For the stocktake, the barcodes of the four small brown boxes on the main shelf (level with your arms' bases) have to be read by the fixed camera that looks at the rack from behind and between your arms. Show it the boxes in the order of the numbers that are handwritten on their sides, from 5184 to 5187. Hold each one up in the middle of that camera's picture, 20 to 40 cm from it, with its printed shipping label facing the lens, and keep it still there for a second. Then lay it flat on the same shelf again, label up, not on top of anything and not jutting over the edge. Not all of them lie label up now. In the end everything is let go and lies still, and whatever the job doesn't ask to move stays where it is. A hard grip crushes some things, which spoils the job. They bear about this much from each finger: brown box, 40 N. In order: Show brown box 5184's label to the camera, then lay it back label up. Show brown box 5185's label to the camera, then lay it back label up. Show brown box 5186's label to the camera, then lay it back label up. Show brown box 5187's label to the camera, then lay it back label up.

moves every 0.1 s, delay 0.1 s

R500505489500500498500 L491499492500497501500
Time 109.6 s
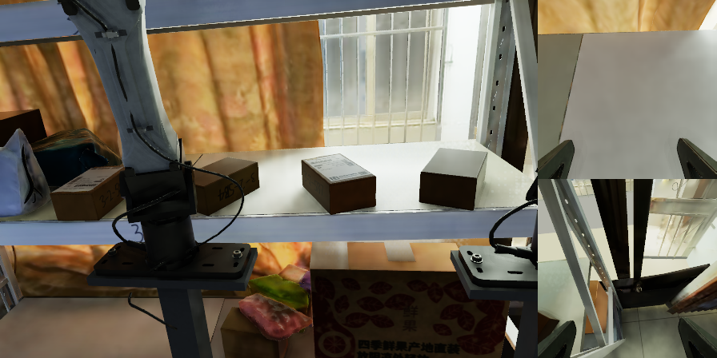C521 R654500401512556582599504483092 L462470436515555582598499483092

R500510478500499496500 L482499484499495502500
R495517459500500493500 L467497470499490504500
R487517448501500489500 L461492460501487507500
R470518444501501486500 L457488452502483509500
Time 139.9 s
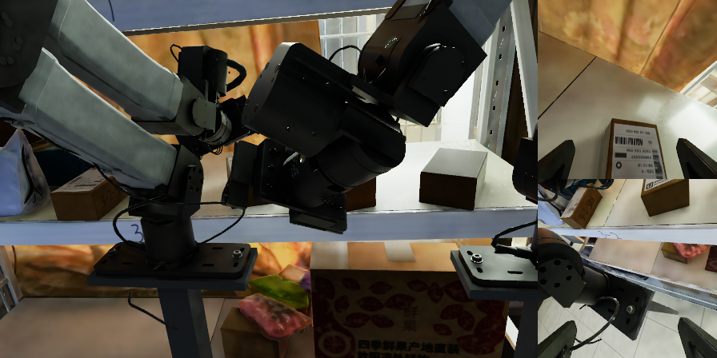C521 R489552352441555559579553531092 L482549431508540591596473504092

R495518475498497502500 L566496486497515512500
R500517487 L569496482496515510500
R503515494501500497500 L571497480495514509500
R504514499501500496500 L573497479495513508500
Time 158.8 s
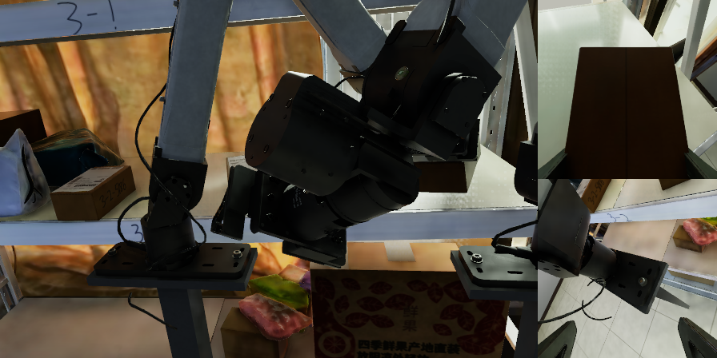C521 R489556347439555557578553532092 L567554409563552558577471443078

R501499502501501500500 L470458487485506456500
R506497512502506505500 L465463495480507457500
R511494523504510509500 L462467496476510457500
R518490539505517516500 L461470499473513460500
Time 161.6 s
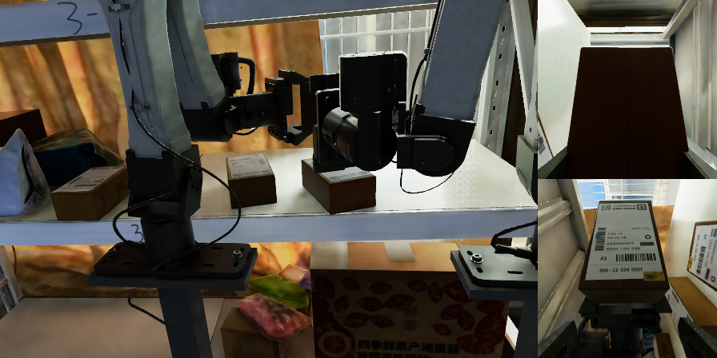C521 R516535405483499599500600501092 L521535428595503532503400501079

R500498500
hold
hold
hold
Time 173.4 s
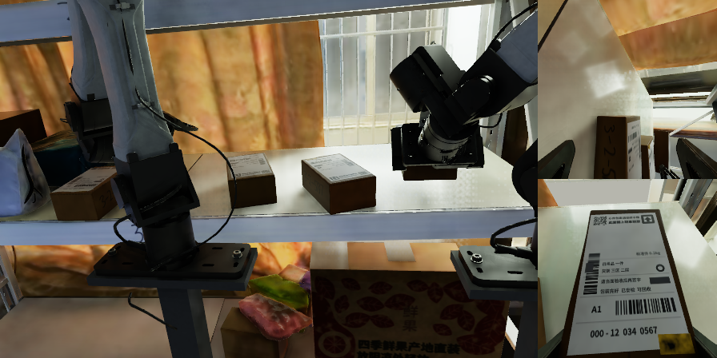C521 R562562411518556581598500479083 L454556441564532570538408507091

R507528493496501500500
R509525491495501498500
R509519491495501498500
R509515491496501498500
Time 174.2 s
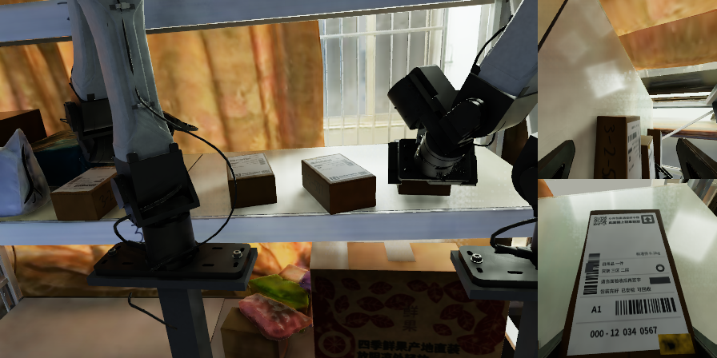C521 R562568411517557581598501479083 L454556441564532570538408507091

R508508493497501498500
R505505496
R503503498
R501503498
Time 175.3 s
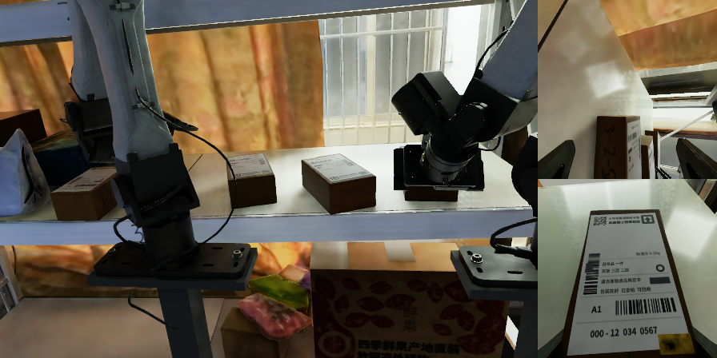C521 R564570409519558579597499478089 L454556441564532570538408507091

R500501500500500500506
R498498502
R498498502
R498497502
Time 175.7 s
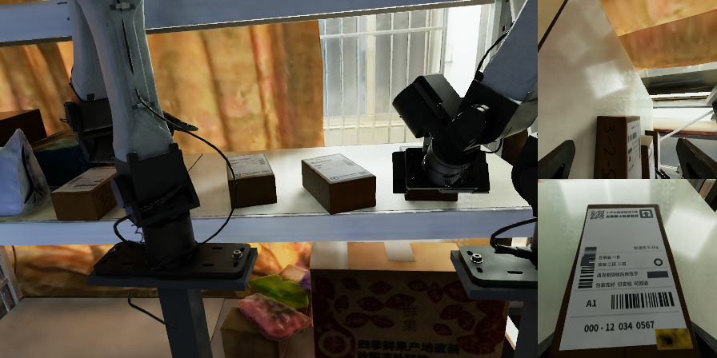C521 R564570408519559579598498478091 L454556441564532570538408507091

R494488504503499502500 L498495497505501508500
R489479506505499503500 L496490493510502516500
R489469504506499504500 L486481489517503529500
R489463503507500505500 L478475486521504539500
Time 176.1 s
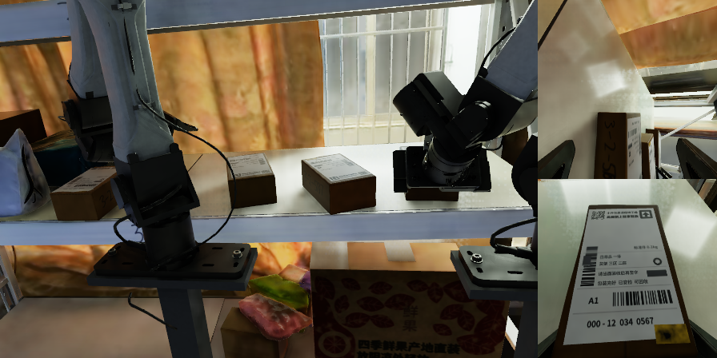C521 R563567407517559579598498480092 L453553436561535571546411504091

R492461499507501504500 L465476485523503546500
R492462497505501503500 L455478484524504550500
R498471496503503502500 L448486481520504550500
R502479496502504501500 L446491479518505549500
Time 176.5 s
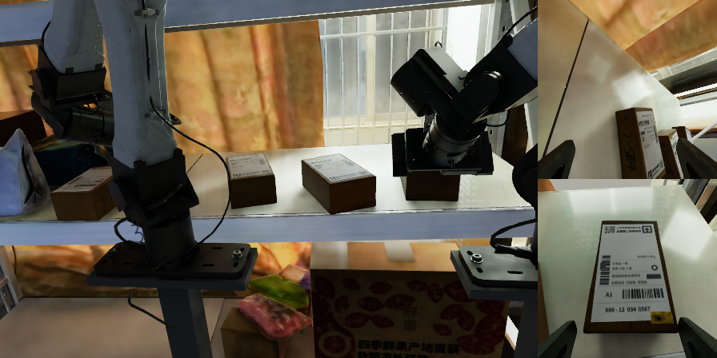C521 R563560404517560578598498480092 L439546430545544578576435494091

R502486499502503501500 L445497476516506549500
R499488502503502501500 L444502474514507547500
R497488504504502502500 L444509471511508544500
R497488504504502501500 L444512469509508543500
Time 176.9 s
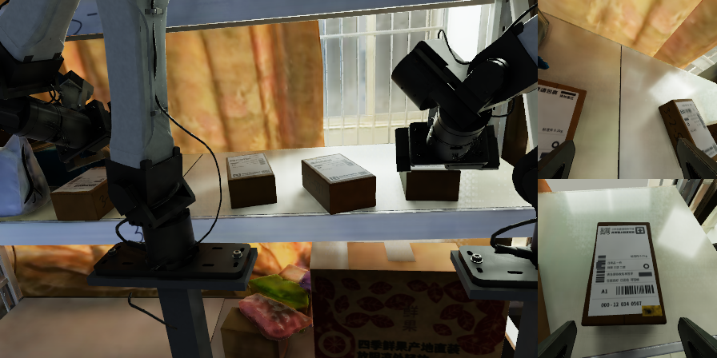C521 R563559403518560578598498479092 L422545421528548583593464490091

R497489504503501501500 L449515470507508538500
R498489504503501501500 L454516471505507533500
R498492503 L469520481502505522500
R499495502 L481523490501504514500
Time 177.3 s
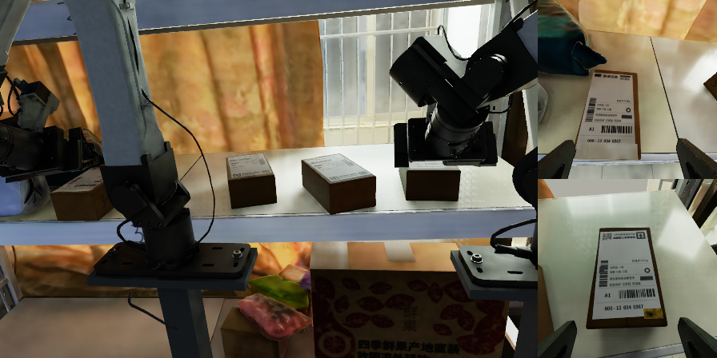C521 R563557404518559579598499478092 L406551411515550586599492487091

R499497501 L492520500500504508500
L497517505500503505500
L502511504499502503500
L506508502
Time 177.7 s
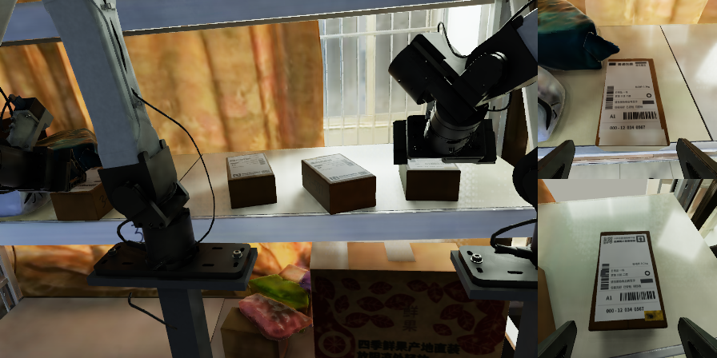C521 R563557404519558579597499477092 L401555412511550586599502486091

L509507501
L509507501
L509507501
L509507501
L509507501
L506505501
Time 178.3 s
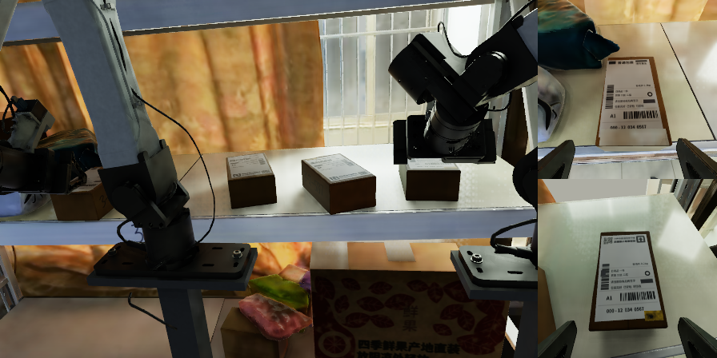C521 R563557404519558579597499478092 L403556412513551585599501485091

L503502501
hold
hold
hold
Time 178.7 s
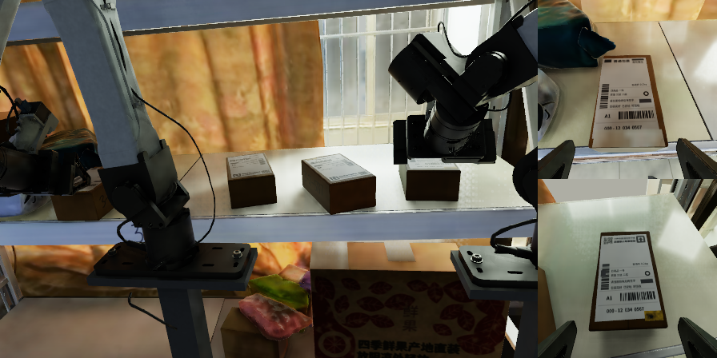C521 R563557404519558579597499478092 L404556412513551585599500485091

hold
L502503502
L503506503500499499500
L504508504
L504508504
L503508505
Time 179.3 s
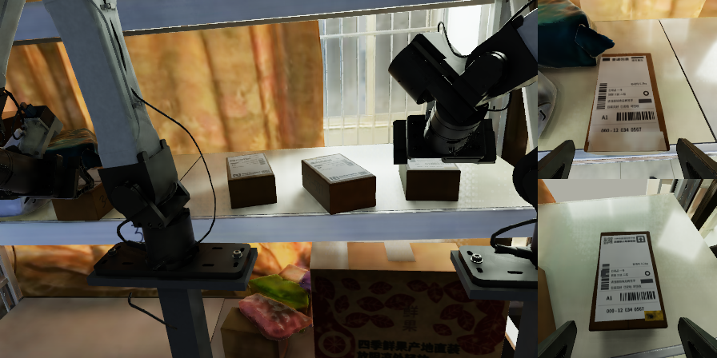C521 R563557404519558579597499478092 L404559414512551585599501485091

L503508505
L502509505500500497500
L502509505499499497500
L502512506
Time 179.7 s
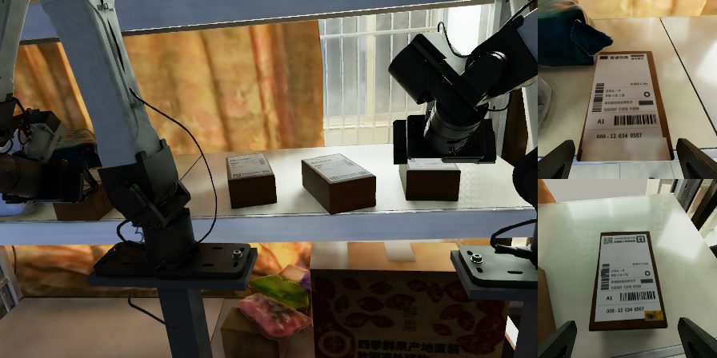C521 R563557404519558579597499478092 L405562416512551585599501485091

L503513507
L503516509500500498500
L503517510500500499500
L502511506
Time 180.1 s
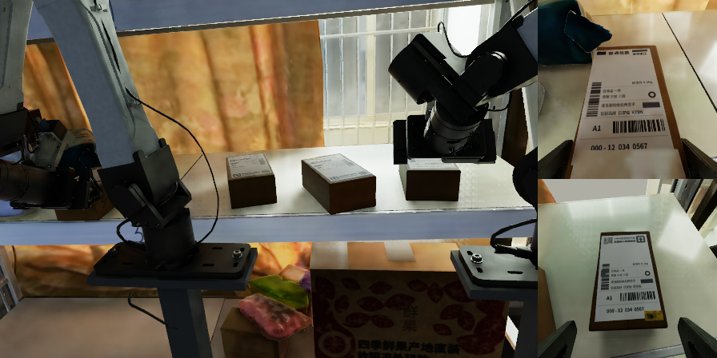C521 R563557404519558579597499478092 L405567419512551585599503484091

L502505502499499497500
hold
hold
hold
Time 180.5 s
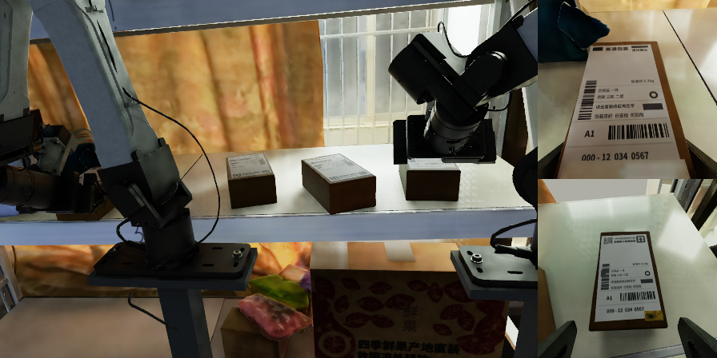C521 R563557404519558579597499478092 L405568419513551585599501485091

L500501500500500500495
L500501500500500500495
L500501500500500500493
L500500500500500500493
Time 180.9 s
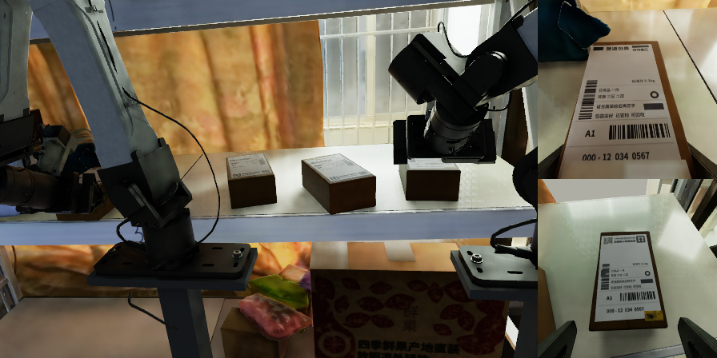C521 R563557404519558579597499478092 L405568419512551585599501485084

L500500500500500500493
L500500500500500500493
L500500500500500500493
L501500500500500500493
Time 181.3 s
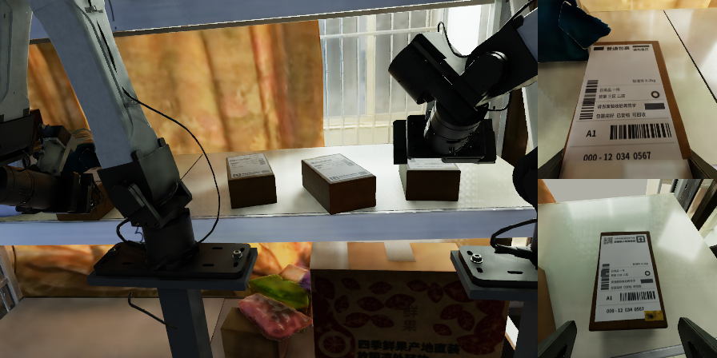C521 R563557404519558579597499478092 L405568419512551585599501485079

L500500500500500500493
L500500500500500500495
L500500500500500500495
L498492495500501502506
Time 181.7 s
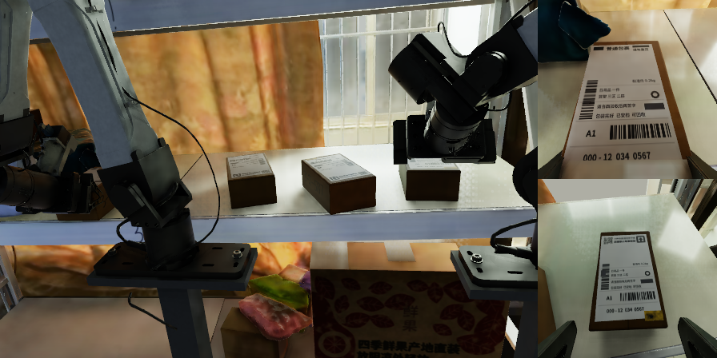C521 R563557404519558579597499478092 L405568419513551585599501485078

L496484491501502504500
L505471486501503505500
L510460484502503508500
L527452492505506510500
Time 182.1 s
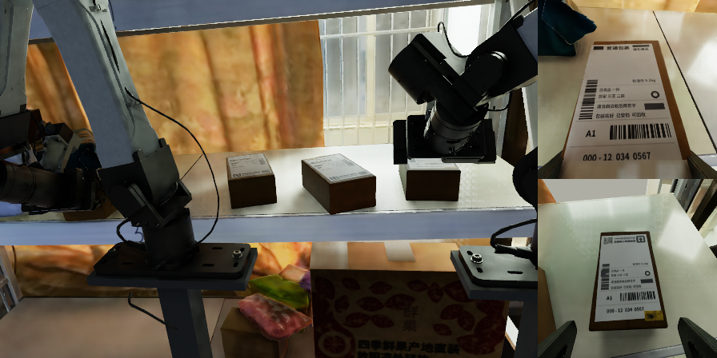C521 R563557404519558579597499478092 L412564415519553583598492483078

L544452500507509509500
L563459504506513505500
L571464507506516502500
L573469505507517502500
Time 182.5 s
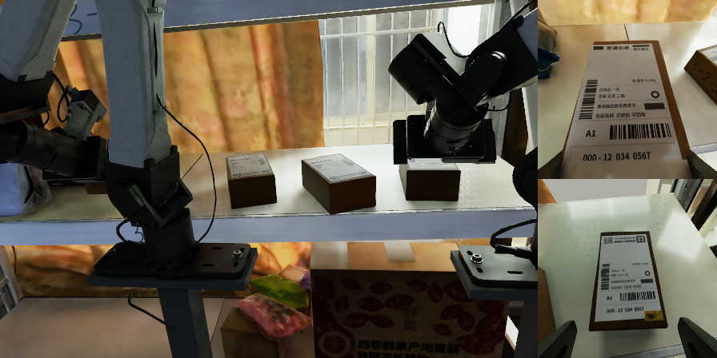C521 R563557404519558579597499478092 L434551415529553580595497468078

L573473503507518501500
L575478497506520499500
L576481493505521497500
L574486485504523498500
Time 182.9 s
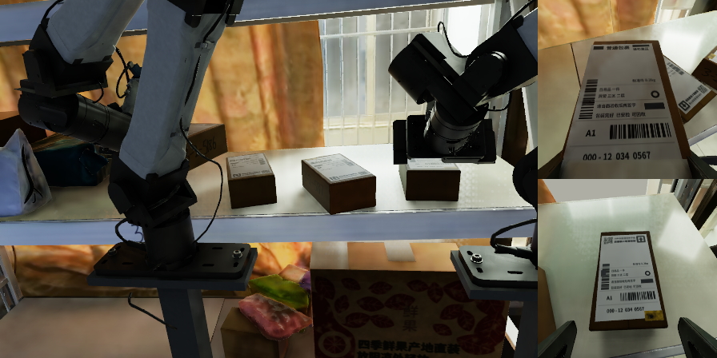C521 R563557404519558579597499478092 L461546413548552571582501443078

L573488480502525497500
L567491473502526498500
L562494468501526499500
L553497463500526501500
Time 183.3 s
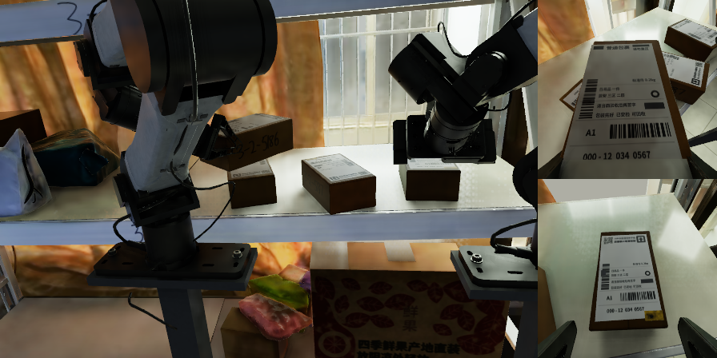C521 R563557404519558579597499478092 L483544405566551555561506421078

L546498461501526503500
L536499461502526506500
L530500460503526509500
L521500462505526513500
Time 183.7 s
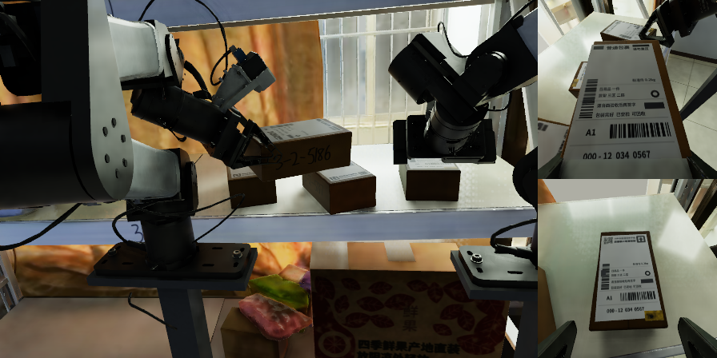C521 R563557404519558579597499478092 L500546388579557523521510403079

L514497463508526515500
L507490468511525516500
L503481472515525516500
L501475477517525515500
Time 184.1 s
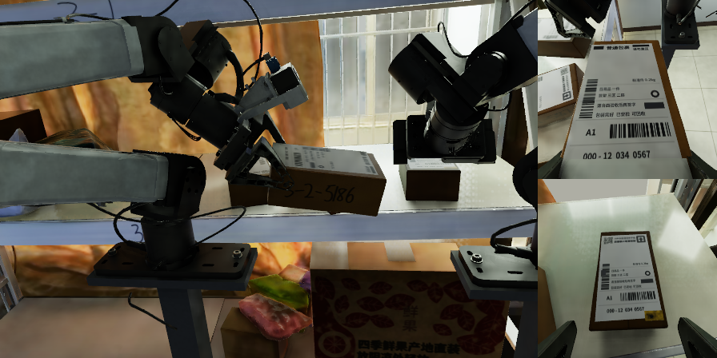C521 R563557404519558579597499478092 L503547372571571498480516403079

L499474479518524515500
L498471481519523513500
L498469483520523511500
L498467484521522509500
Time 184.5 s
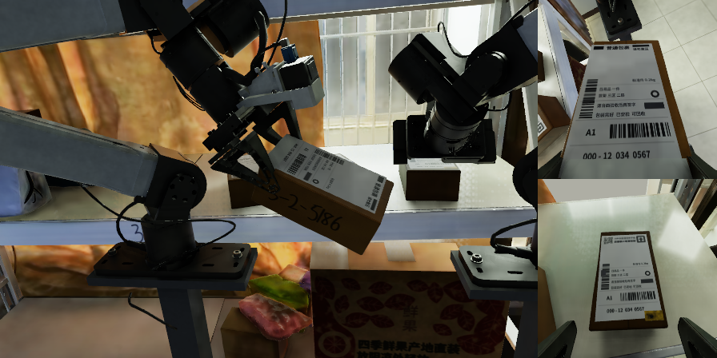C521 R563557404519558579597499478092 L501541360552584486443522421079

L498466484521523507500
L498465483521523505500
L499465483521523504500
L498466481520522502500
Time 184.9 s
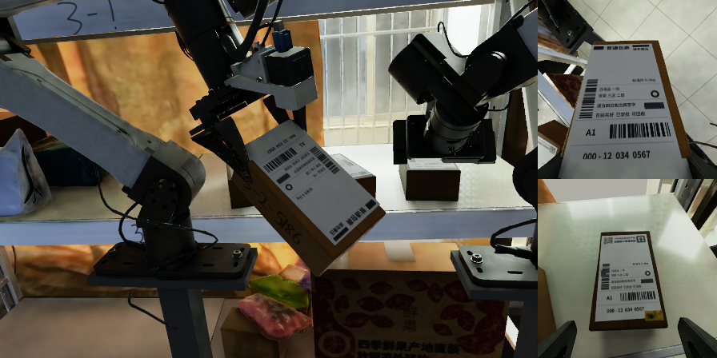C521 R563557404519558579597499478092 L497535350533594489415524453079

L498467480520522501500
L498470482517519499500
L499472483514517498500
L500476487511512497500
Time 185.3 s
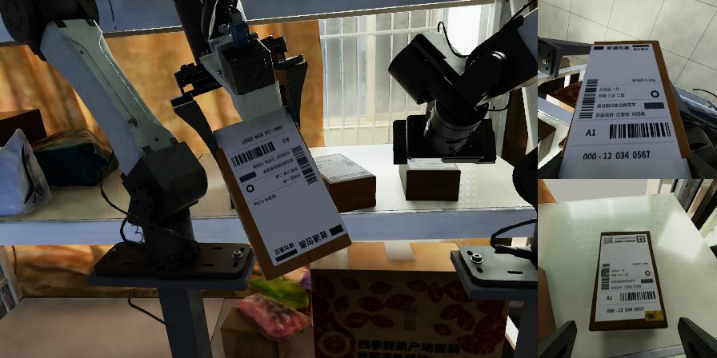C521 R563557404519558579597499478092 L493530342521598500404521484079

L501479489508510496500
L504483495503504494500
L506484499500501494500
L507485501498499493500
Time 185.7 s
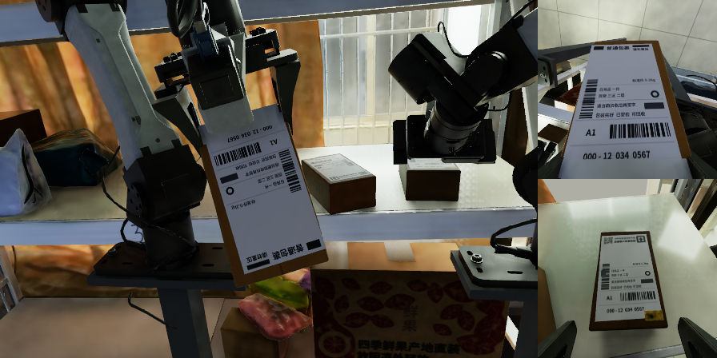C521 R563557404519558579597499478092 L492529340520598505402520493078

L506486501498499494500
L506487500498499494500
L506487500498499494500
L505489501498499495500
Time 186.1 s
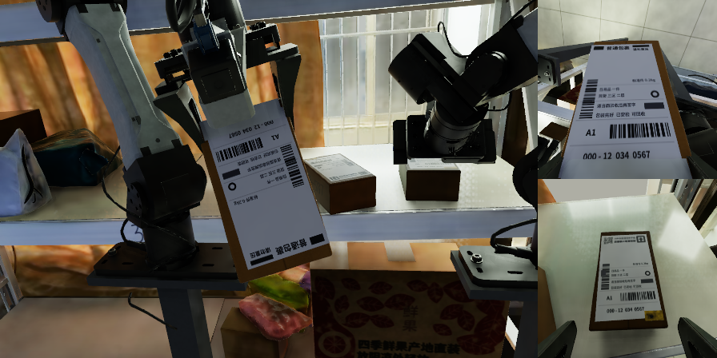C521 R563557404519558579597499478092 L493526340523597504403523492078

L503493501499499497500
L501496501
hold
hold
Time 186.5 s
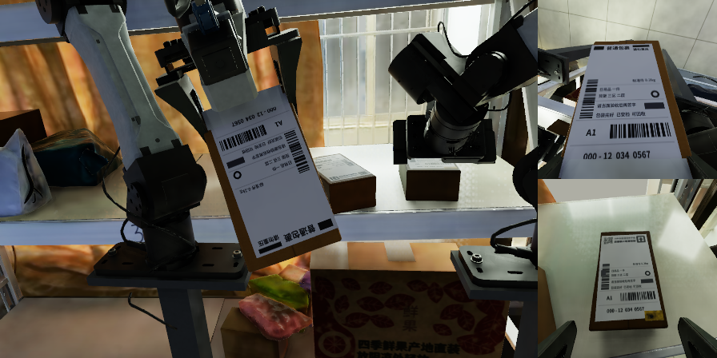C521 R563557404519558579597499478092 L493525340525597504404525492078

hold
hold
hold
hold
hold
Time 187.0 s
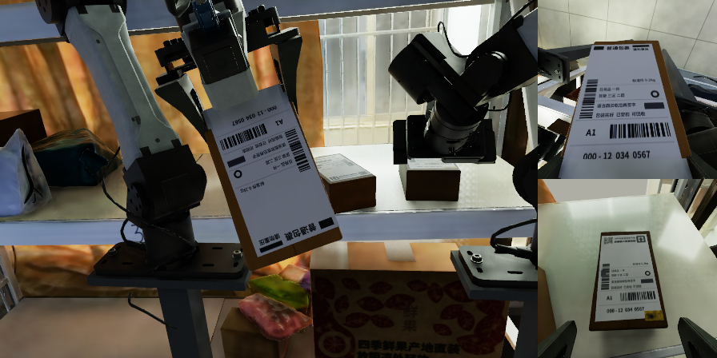C521 R563557404519558579597499478092 L494525340525597504404525492079

hold
hold
hold
hold
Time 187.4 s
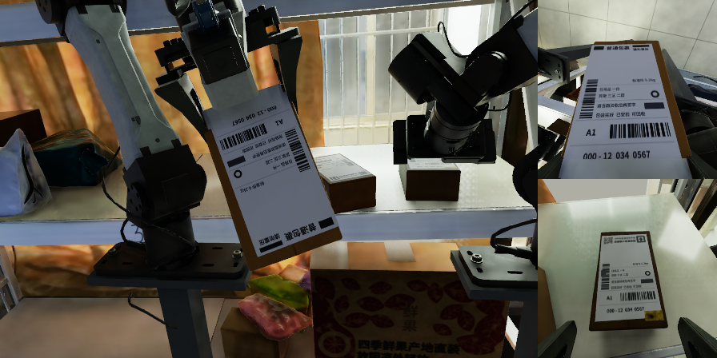C521 R563557404519558579597499478092 L493525340525597504404525492079

hold
hold
hold
hold
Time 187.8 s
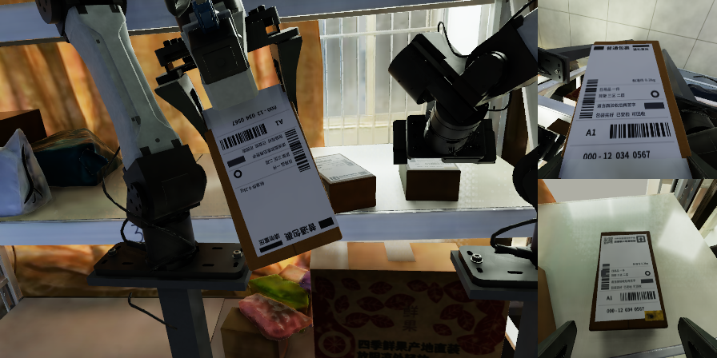C521 R563557404519558579597499478092 L493525340525597504404525492079

hold
L503501510499496498500
L506502520497491496500
L509504535496484492500
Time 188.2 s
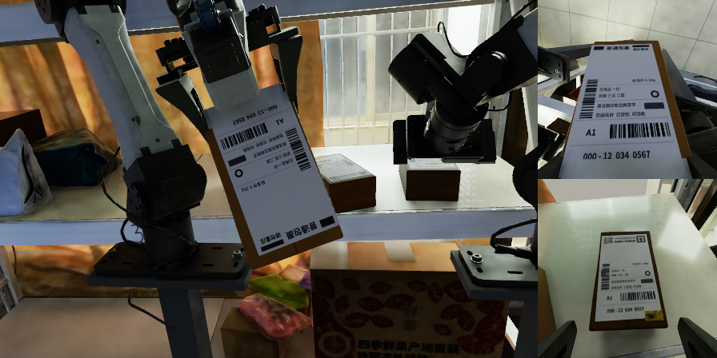C521 R563557404519558579597499478092 L494524342527596503405527486078

L509509545496480490500
L508514551497476489500
L507515552497474488500
L505516551498473487500
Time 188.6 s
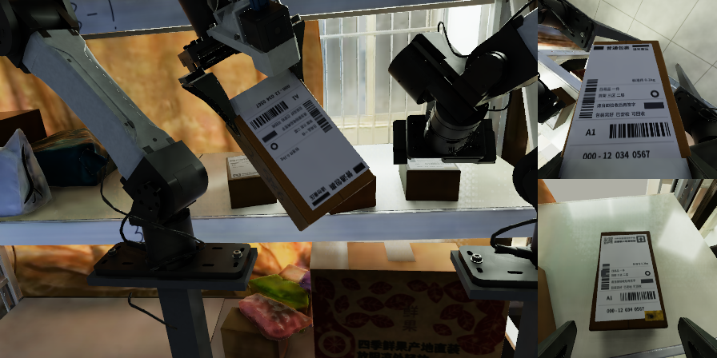C521 R563557404519558579597499478092 L499524360543590508422542452078

L503517547498473487500
L501518544498474486500
L500518543498473485500
L497518542499474484500
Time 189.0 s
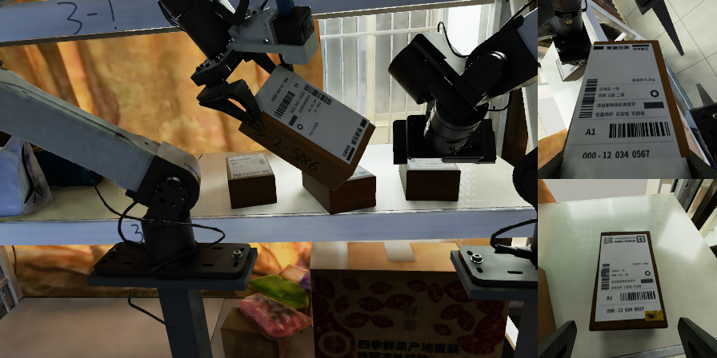C521 R563557404519558579597499478092 L500526381556577531464556425078

L496519542498474483500
L491522541499473482500
L488524540499474481500
L482527538499474480500
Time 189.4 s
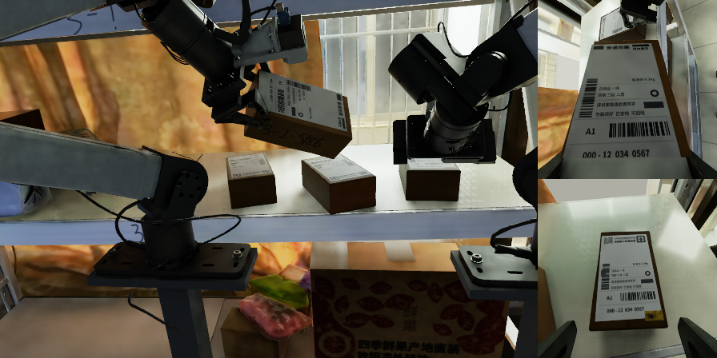C521 R563557404519558579597499478092 L496529396555564553504562421078

L478528538500473478500
L474529535499473477500
L471528533499473475500
L464526533497472473500
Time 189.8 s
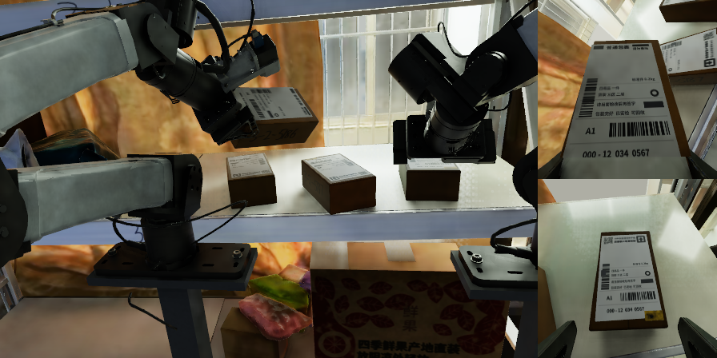C521 R563557404519558579597499478092 L481535414539547579553559439078

L460524533496472471500
L454523531494472470500
L450527528492473469500
L448532524490475471500
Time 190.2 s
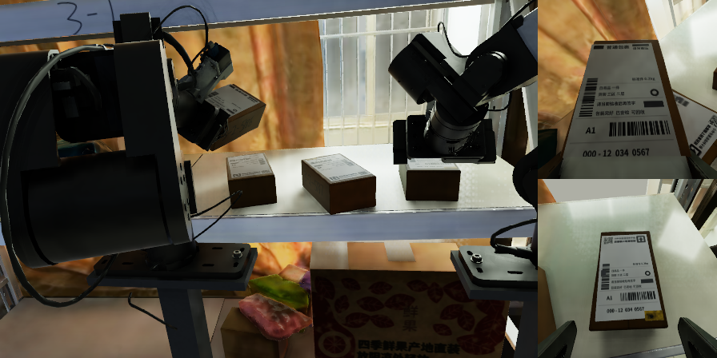C521 R563557404519558579597499478092 L463538425519538591582544464078

L449535520489478472500
L454540515487481474500
L457543512487483476500
L462541511490486480500
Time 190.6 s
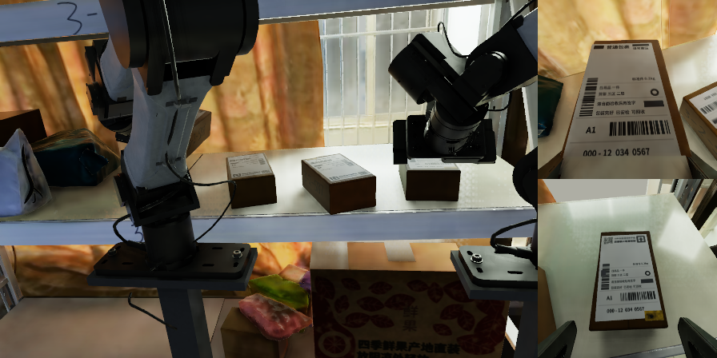C521 R563557404519558579597499478092 L441552433504549587598515488078

L464537512493488483500
L472529512497492487500
L479526511499495491500
L490521506501498495500
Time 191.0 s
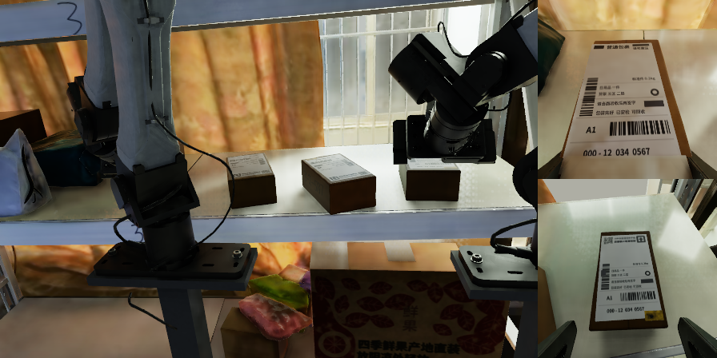C521 R563557404519558579597499478092 L431563436500554584600503499078

L497518503502500497500
L501513501502501498500
L503514497501502498500
L505510495501502498500
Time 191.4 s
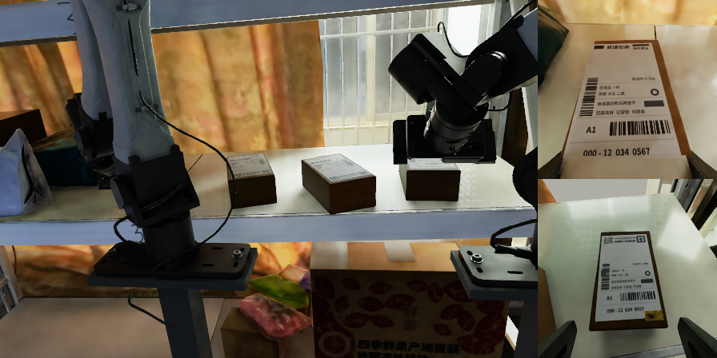C521 R563557404519558579597499478092 L429567439499552585600503500078

L506507494500502498500
L507506492499502498500
L507506492
L507506492
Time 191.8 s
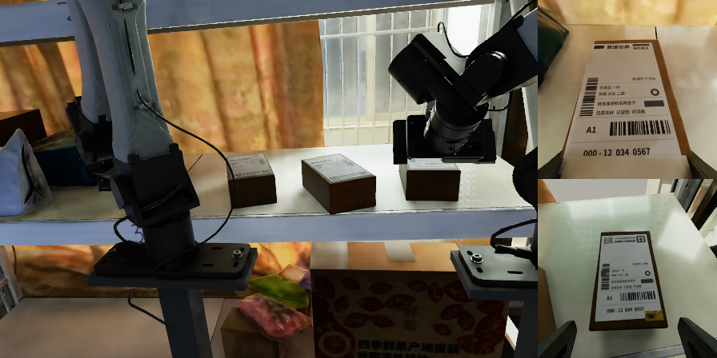C521 R563557404519558579597499478092 L429567439499551586600503500078

L507506492
L507506493
L507505494
L506504495
L505504496
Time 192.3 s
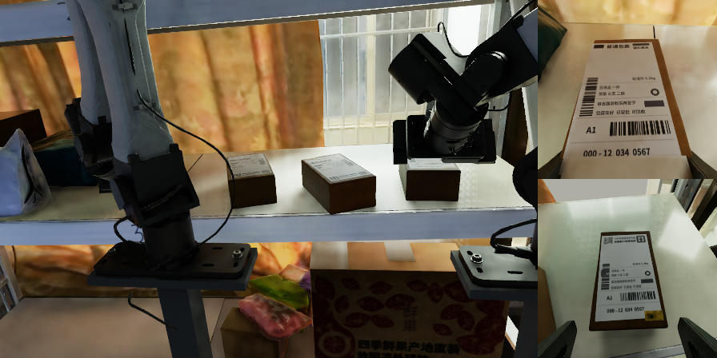C521 R563557404519558579597499478092 L430568438500551586600502499078

L504504496
L502504497
L502504498
L502504498
L501503498
L501503498
L501503498
L501503498
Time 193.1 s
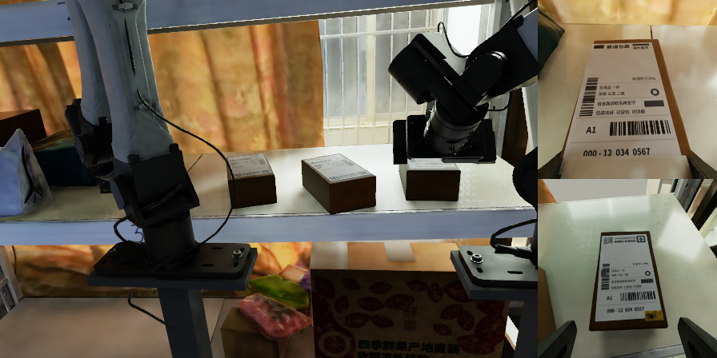C521 R563557404519558579597499478092 L430568438501551586600502498078

L500503498
L500503498
L500502499
L501502499
L500502499
L500502499
L499502499
L500502499
L500502499
L500502499
L499502499500499499514
L500502499500499499514
L499500501500499499508
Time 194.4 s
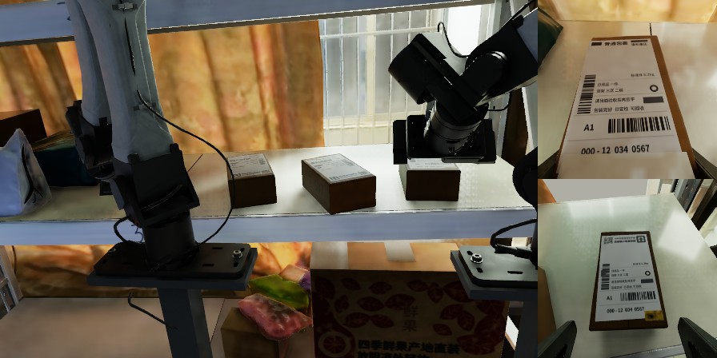C521 R563557404519558579597499478092 L432572435502555583600499498091

L493488509504499502500
L492487510505500502500
L492487510505499502500
R490493500502496499500 L492480510506500503500
